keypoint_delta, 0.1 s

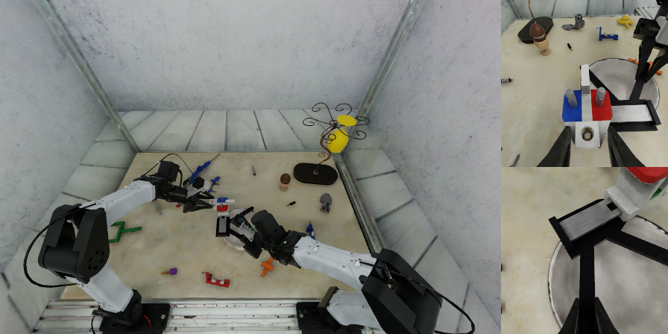R -23 711 278, -60 72 35, 50 -1 87, 15. L -150 644 391, 89 46 3, 4 0 -100, 32. Camera 792, 0 75 66, 100 0 0

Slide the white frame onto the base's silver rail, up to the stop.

R500500500507500513493500487 L500501501498501504498501495
